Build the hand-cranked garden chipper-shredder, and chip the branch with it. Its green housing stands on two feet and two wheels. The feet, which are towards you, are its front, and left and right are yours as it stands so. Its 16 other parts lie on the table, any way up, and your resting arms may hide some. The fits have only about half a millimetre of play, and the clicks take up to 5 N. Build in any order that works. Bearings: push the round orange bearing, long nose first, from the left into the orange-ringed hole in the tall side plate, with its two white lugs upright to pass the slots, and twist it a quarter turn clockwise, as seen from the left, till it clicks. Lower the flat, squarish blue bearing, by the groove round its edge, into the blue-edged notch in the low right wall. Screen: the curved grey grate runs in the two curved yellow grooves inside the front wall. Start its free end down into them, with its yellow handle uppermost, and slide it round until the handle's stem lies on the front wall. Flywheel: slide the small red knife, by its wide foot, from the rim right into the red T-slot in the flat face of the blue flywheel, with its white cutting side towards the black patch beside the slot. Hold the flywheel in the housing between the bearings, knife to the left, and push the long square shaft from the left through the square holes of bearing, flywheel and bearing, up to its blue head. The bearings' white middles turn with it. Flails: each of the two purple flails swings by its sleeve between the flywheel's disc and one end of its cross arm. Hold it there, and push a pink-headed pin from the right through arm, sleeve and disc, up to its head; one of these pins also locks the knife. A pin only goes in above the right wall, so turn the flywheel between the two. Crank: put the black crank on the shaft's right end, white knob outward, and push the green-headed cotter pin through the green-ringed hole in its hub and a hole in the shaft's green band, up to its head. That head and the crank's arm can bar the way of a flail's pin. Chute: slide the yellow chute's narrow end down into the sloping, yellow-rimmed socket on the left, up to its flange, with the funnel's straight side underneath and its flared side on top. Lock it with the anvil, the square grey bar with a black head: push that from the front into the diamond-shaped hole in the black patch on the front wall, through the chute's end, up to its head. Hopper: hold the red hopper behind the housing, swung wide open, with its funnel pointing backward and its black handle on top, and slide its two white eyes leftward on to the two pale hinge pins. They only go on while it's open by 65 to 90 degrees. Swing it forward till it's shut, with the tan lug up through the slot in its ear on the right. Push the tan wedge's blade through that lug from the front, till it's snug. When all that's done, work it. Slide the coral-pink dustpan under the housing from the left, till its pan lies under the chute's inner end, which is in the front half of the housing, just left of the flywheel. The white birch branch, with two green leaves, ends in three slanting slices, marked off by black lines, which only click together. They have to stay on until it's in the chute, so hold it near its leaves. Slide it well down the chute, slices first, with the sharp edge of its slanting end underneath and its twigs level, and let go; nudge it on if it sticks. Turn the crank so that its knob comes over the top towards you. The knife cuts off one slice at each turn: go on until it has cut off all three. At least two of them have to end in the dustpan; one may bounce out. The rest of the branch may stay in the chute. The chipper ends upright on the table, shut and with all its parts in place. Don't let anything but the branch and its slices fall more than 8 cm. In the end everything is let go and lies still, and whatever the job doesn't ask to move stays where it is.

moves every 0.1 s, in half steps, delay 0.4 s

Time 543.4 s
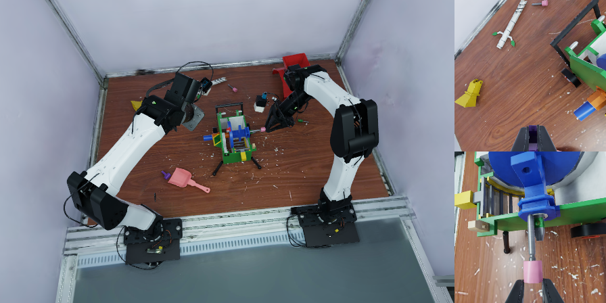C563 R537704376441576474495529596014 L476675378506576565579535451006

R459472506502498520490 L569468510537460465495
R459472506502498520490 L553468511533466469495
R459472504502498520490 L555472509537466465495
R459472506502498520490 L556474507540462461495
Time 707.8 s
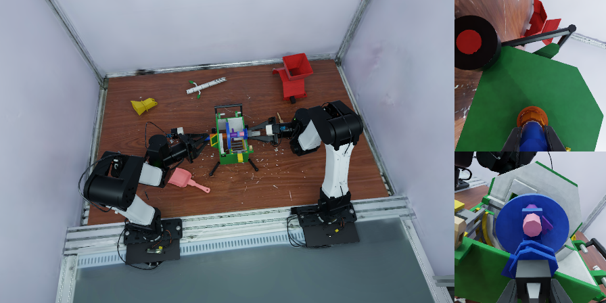C563 R520710376400501491492456590024 L484707372581515557497405530018

R489502493
R489502493
R489502493
R489502493
R489502493
R489502493
R489502493
R489502493
R489502493
R489502493
R489502493
R494502495500498500490
R498500500
R500500500500500500490
R500500500500500500515
R500500500500500500515
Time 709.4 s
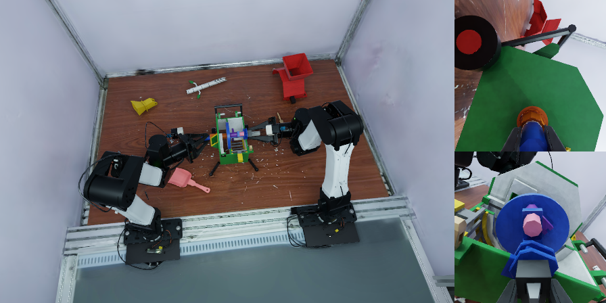C563 R520710376400501491492456590024 L484707372581515557497405530018

R500500500500500500511
R507496507
R508496505
R508496505
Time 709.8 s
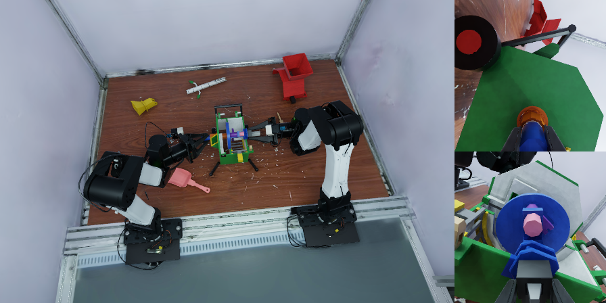C563 R519710375400501491491457590032 L484707372581515557497405530018

R504496502
R504496502
R504496502
R504496502
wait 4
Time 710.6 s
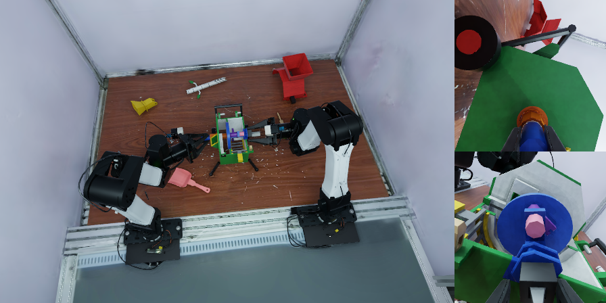C563 R519710376400501491491457590037 L484707372581515557497405530018

R522500502
R546500504
R556500505500502498500
R551502497496504498500
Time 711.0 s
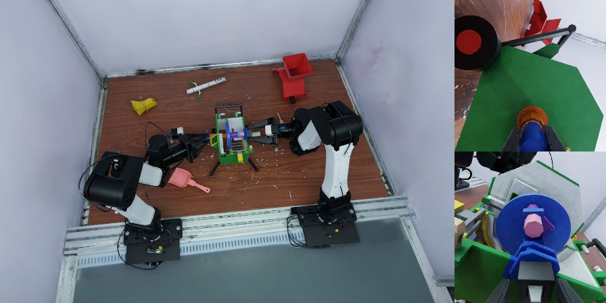C563 R519710376400501491492457590037 L484707372581515557497405530018

R541500490490512495500
R539492491488522495500
R542488500485532493500
R545490510481542490500
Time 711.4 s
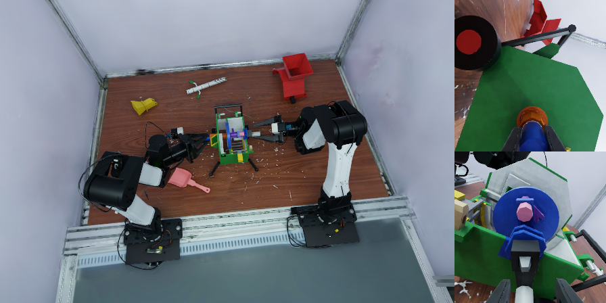C563 R527710379400501495495456590037 L484707372581515557497405530018

R547492518477546488500
R546494522473548486500
R548496526469548483500
R548502526464548481500
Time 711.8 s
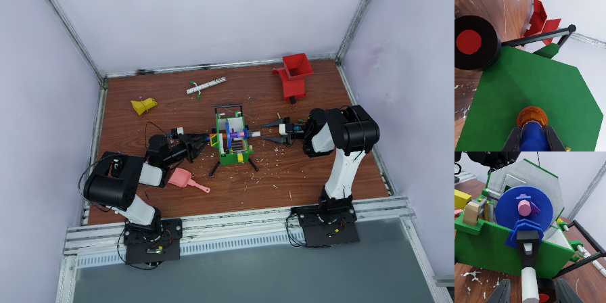C563 R534708377400504508506460592037 L484707372581515557497405530018

R548508526460546478500
R546510526458544476500
R547506532458540472500
R547504532457540470500
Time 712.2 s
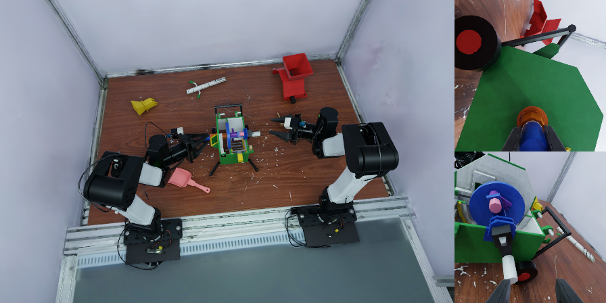C563 R541702382406511531526465590037 L484707372581515557497405530018

R545508530455536466500
R544514524455532464500
R544518522455528462500
R543518518455526460500
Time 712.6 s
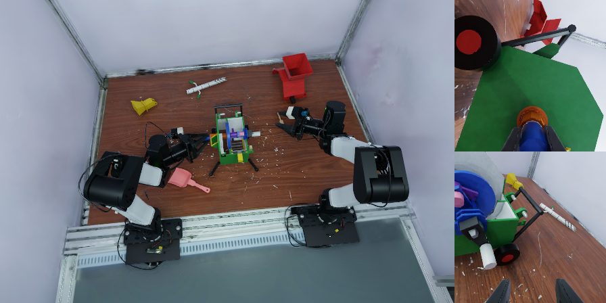C563 R548698388416526547541474587037 L484707372581515557497405530018

R541526518454522456500
R539530516454518456500
R537536511454512454500
R533538507456508452500
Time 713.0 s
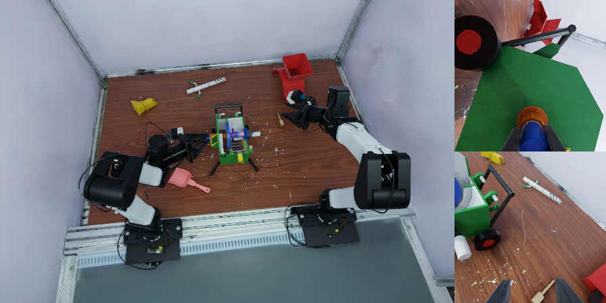C563 R555696395430547553550480584037 L484707372581515557497405530018

R532540503458504452500
R530540501458502450500
R530542499460498450500
R530544497460496450500
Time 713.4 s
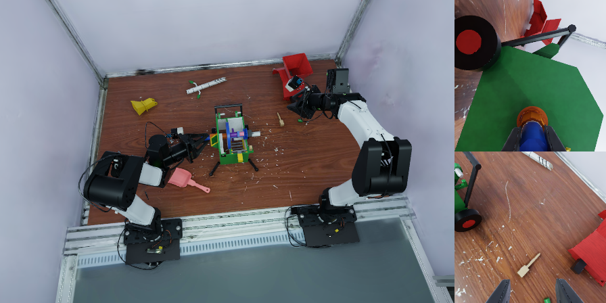C563 R561697402447570548554484582037 L484707372581515557497405530018

R531548493462494450500
R531548491462492450500
R529550489462488450500
R529550489462486450500
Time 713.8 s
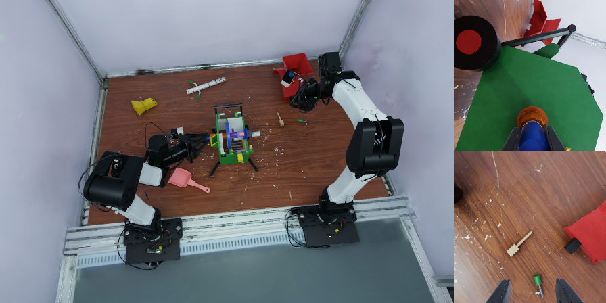C563 R565702407465587536552485584037 L484707372581515557497405530018

R530552485464484451500
R530552481464482451500
R528552476464478451500
R528548476466478453500
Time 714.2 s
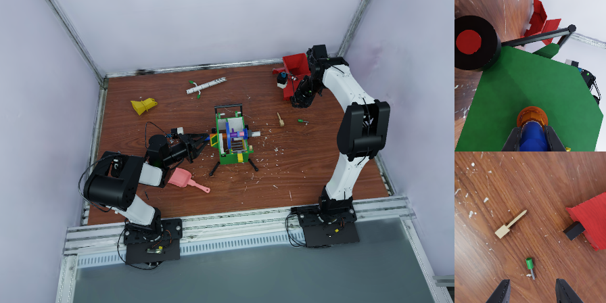C563 R569709410485597521545488588037 L484707372581515557497405530018

R522536474471482463500
R521528472475484468500
R518520474476486472500
R514518477478486474500
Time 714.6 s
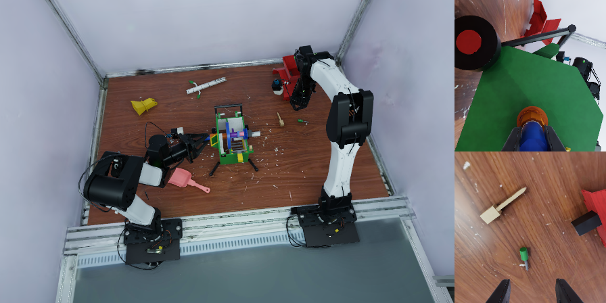C563 R572716411503600509537490592037 L484707372581515557497405530018

R510520477482488480500
R510520475483490484500
R510516477487494489500
R510522475487494491500
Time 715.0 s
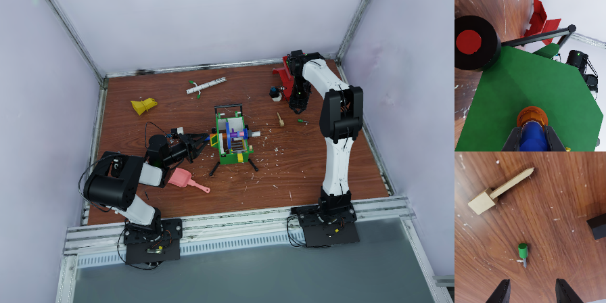C563 R575721411518598501530494595037 L484707372581515557497405530018

R508526475487494493500
R506524474487496493500
R504516478488496495500
R504512480488496495500
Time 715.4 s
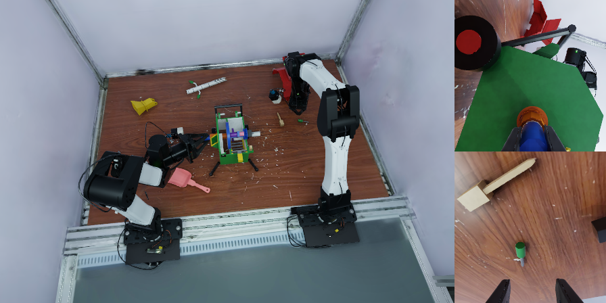C563 R576723411522598500528494596037 L484707372581515557497405530018

R504512478488496495500
R504512478488496495500
R502512478488496495500
R504510480488498495500
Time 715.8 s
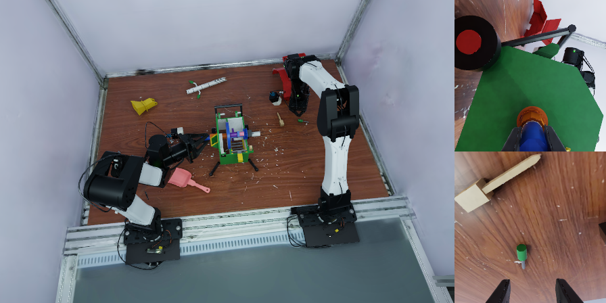C563 R576724410522598499527495596037 L484707372581515557497405530018

R502508482490498495500
R501502486492498497500
R499498492
R498498496
hold
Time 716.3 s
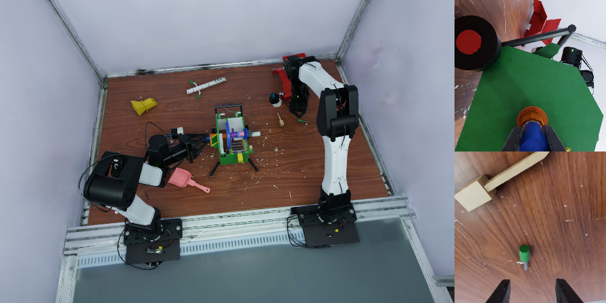C563 R577726409524597495526498596037 L484707372581515557497405530018

hold
R498498504
R500498504
R500498504
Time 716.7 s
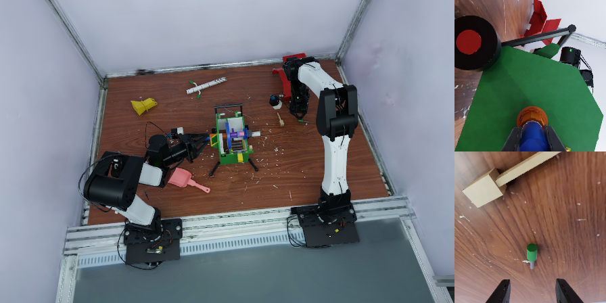C563 R577726407525597493526500597037 L484707372581515557497405530018

R500498504
R500498504
R500498504
R500498504
hold
R498506500506500499500
R496514496512498497500
R501524494518498496500
R502518498527500494500
R505500516532502497500
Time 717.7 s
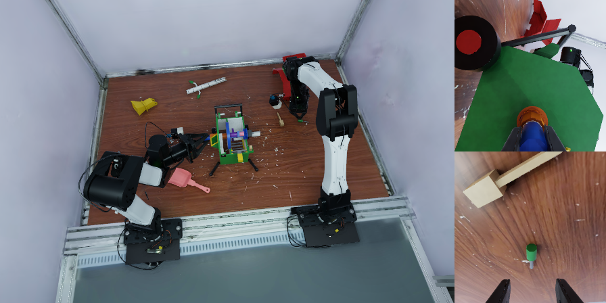C563 R577726408525597494525500597037 L484707372581515557497405530018

R507490529530504499500
R507492529524504500500
R508496521518504502500
R509500511514504501500
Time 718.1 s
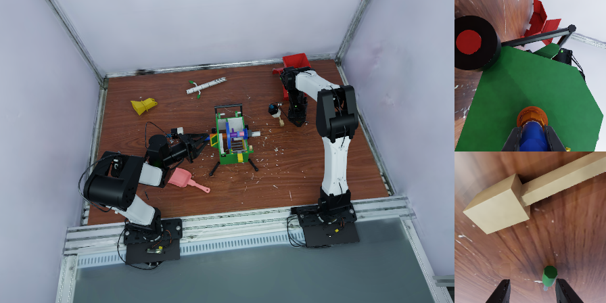C563 R578734403528596496523497597037 L484707372581515557497405530018

R509500509512504501500
R509498509512504501500
R509494509510504501500
R509494507510504501500
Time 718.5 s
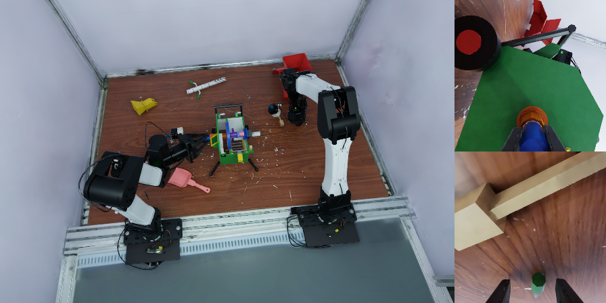C563 R578735406528596502523492597037 L484707372581515557497405530018

R509494507508504501500
R509494507508504501500
R509494507508504501500
R509494507508504501500
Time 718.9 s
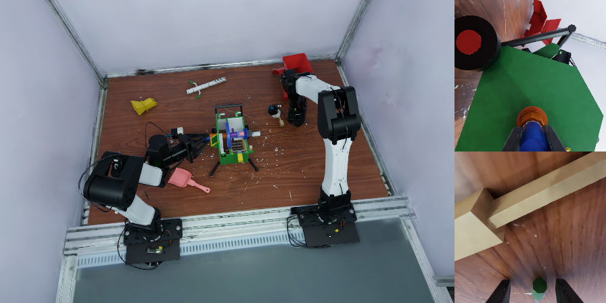C563 R578736406528596502523491597037 L484707372581515557497405530018

R509494507508504501500
R507494507506502501500
R504496502
R500496500
R498496498
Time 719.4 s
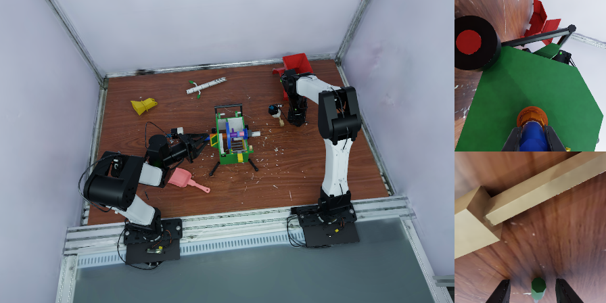C563 R579736406528596504523489597037 L484707372581515557497405530018

R498496498
R498496498
R498496498
R498496498
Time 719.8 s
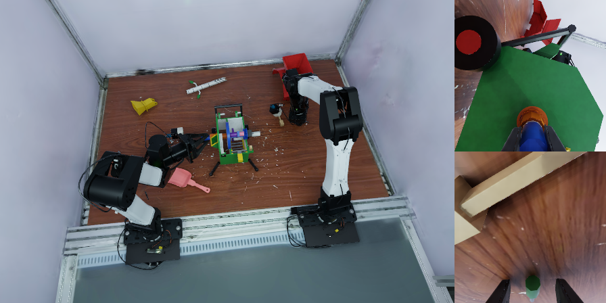C563 R579736407528596506524487596037 L484707372581515557497405530018

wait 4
R498500500500500500463
R498500500500500500463
R500500500500500500485
R500500500500500500490
R500500500500500500490
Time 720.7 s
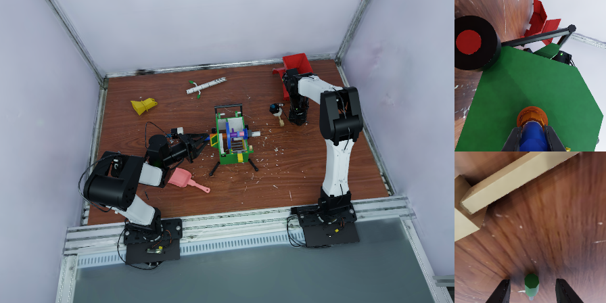C563 R579735407528596506524487596016 L484707372581515557497405530018

R500500500500500500490
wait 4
R500478500
R500458498
R498450500502506504490
R496448504503512510490
R488448503504522520490
R484448499503530530490
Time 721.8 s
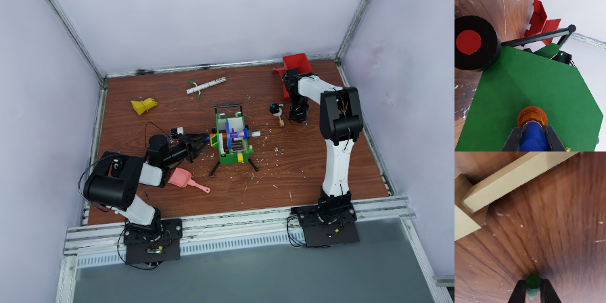C563 R579734406528596505524488596011 L484707372581515557497405530018

R474444498505534537490
R462440499504536543490
R442438501504536547490
R428440499502534548490
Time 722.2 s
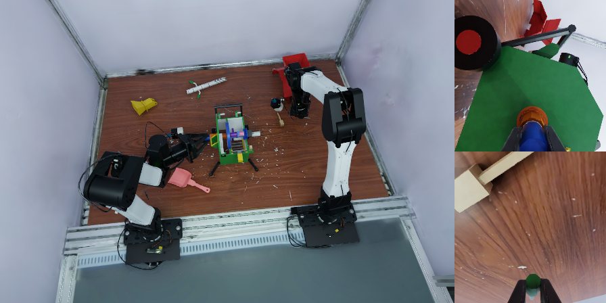C563 R579727407523597506531486594011 L484707372581515557497405530018

R416440498499534550490
R410440498497532552490
R404442497495530554490
R396442497493526554490
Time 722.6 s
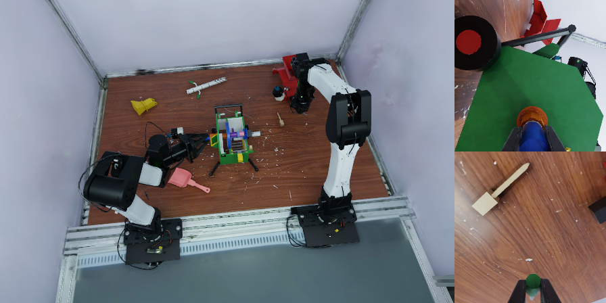C563 R573718408506600508548490587011 L484707372581515557497405530018

R412454496494520544490
R410456496492518543490
R406458495490518545490
R418460499492514539490
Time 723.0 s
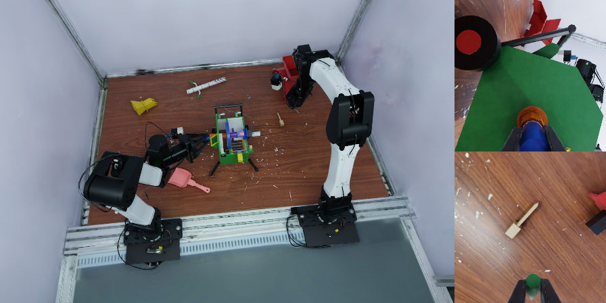C563 R562710407486599507561503579011 L484707372581515557497405530018

R410460498490514541490
R404460495486514545490
R418466497488512539490
R412468494484512543490
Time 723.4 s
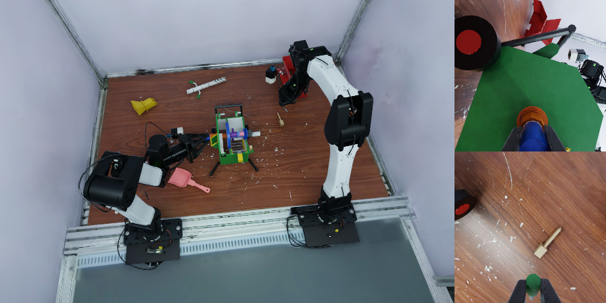C563 R551705407470595506565516574011 L484707372581515557497405530018

R406472493480512546490
R401472489477514552490
R397474487475512554490
R408482478473512556490
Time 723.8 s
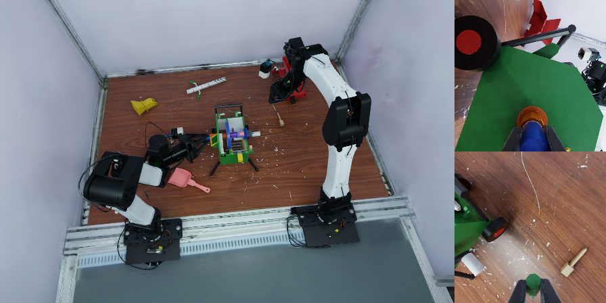C563 R541700405456590503566530569011 L484707372581515557497405530018

R418486470471512556490
R437486466471514554490
R449480467475512552490
R460478472484510545490
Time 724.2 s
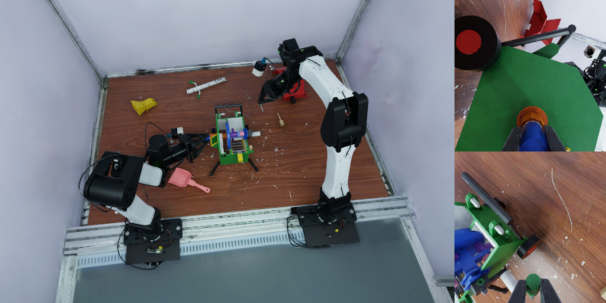C563 R529698401439579497563551559011 L484707372581515557497405530018

R468478477491506537490
R475478488497504530490
R477480492502500522490
R480482494504498518490
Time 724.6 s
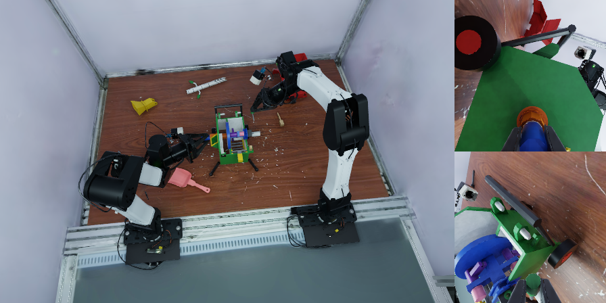C563 R523701394425566490556570544011 L484707372581515557497405530018

R483486492505498514490
R483490488503496512490
R481490486503496512490
R481490486503496512490
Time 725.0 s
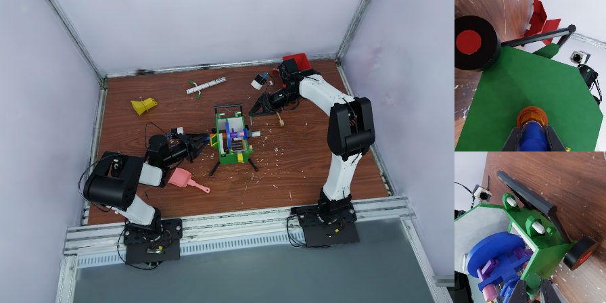C563 R522701391421560491552575541011 L484707372581515557497405530018

R483490490503496512490
R484486497503496512490
R484484503503496512490
R486484501503496510490
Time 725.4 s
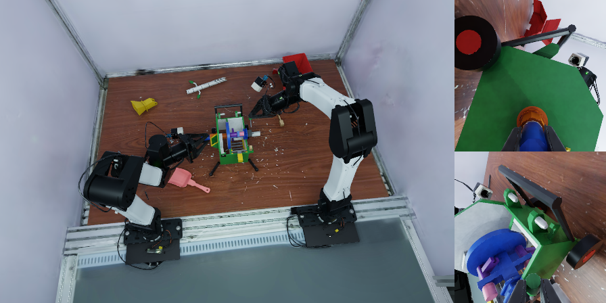C563 R522702388420560491552575541011 L484707372581515557497405530018

R486486501503498510490
R486486501503498510490
R488488501503498510490
R490490501501498506490
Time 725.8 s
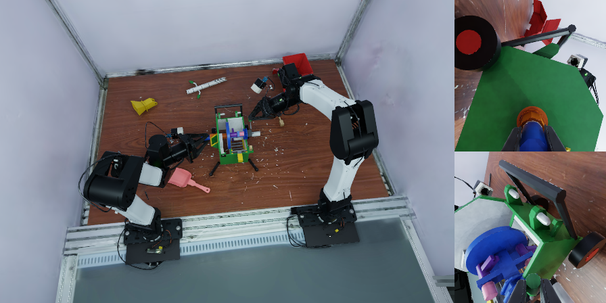C563 R522702387420559491551575541011 L484707372581515557497405530018

R496494502
hold
hold
hold
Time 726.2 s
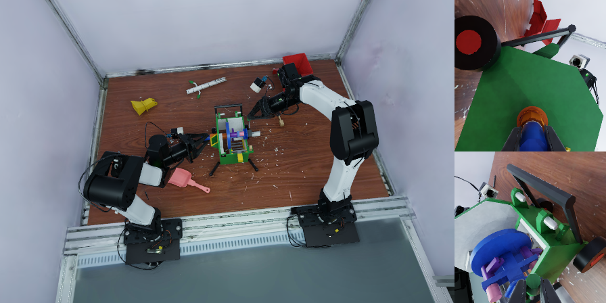C563 R520700388418556491548577542011 L484707372581515557497405530018

hold
R498502498
R494504495496500498490
R494504495
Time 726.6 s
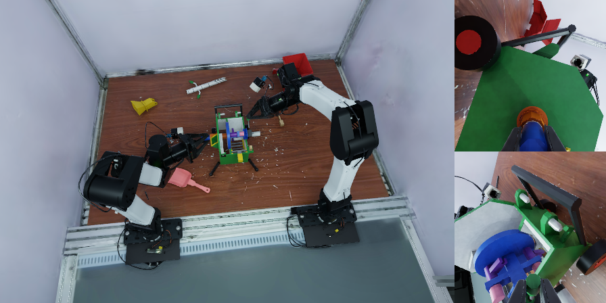C563 R520700387417556491547577542011 L484707372581515557497405530018

R496504496
hold
hold
hold
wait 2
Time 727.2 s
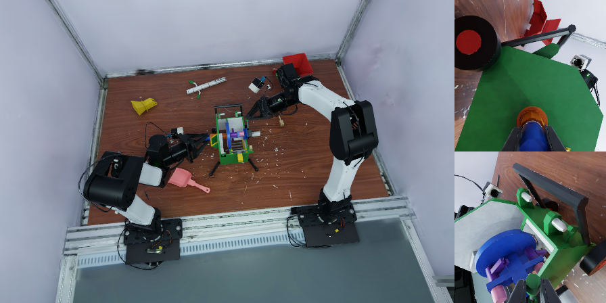C563 R519700387417556490547578542011 L484707372581515557497405530018

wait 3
R502504500
R502504500500504498490
R502504500
R502504498
R502502498
R502500498
hold
R500500498
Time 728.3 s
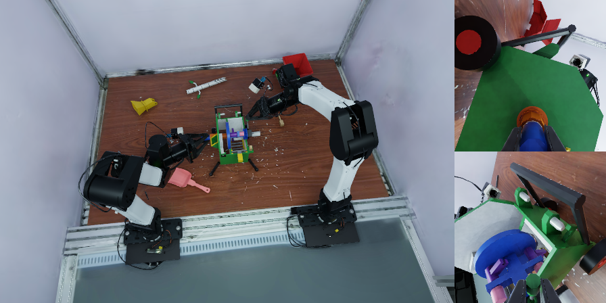C563 R519701387418556490548578540011 L484707372581515557497405530018

hold
hold
hold
hold
